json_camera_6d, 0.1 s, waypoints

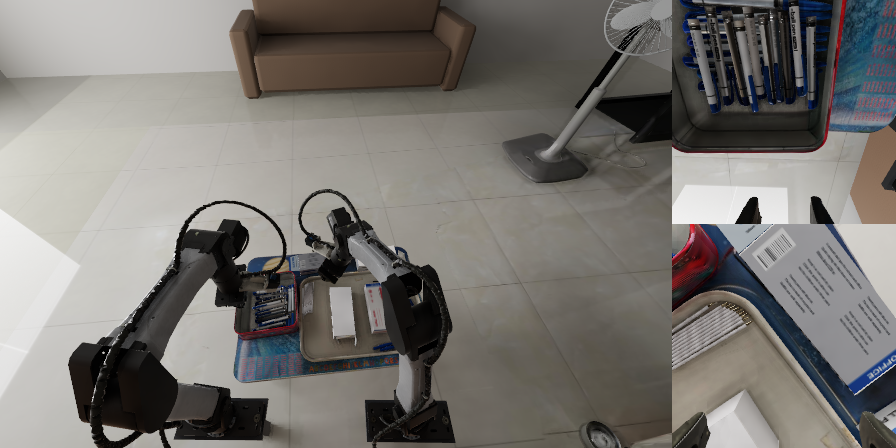R -13 138 838, -29 47 83, 49 -67 55, 86. L -250 199 697, -1 65 76, 16 75 -64, 30. Camera 824, 1 -64 -76
{"right": {"position": [-0.013, 0.138, 0.838], "rotation": [-0.822, -0.568, 0.036, 0.490, -0.675, 0.552], "gripper": 0.086}, "left": {"position": [-0.250, 0.199, 0.697], "rotation": [0.987, -0.118, 0.110, 0.161, 0.747, -0.644], "gripper": 0.030}}

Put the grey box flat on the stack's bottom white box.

{"right": {"position": [-0.025, 0.114, 0.863], "rotation": [-0.934, -0.295, -0.203, 0.100, -0.758, 0.644], "gripper": 0.086}, "left": {"position": [-0.250, 0.199, 0.697], "rotation": [0.988, -0.107, 0.111, 0.154, 0.753, -0.639], "gripper": 0.031}}
